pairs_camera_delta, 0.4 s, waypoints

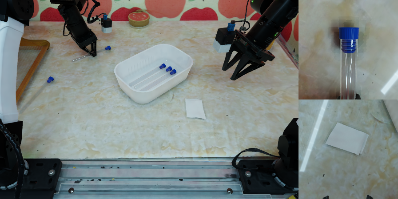R 217 -76 558, -45 70 55, -30 -70 65, 38. L -216 -180 801, 21 58 79, 56 59 -59, 12. Camera 483, 0 -68 -74

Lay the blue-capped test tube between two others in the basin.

R: position x=+0 y=+0 z=+0 grip=+1 | L: position x=+7 y=-38 z=-41 rotation rx=+0.5 ry=-0.2 rz=-0.4 grip=-12
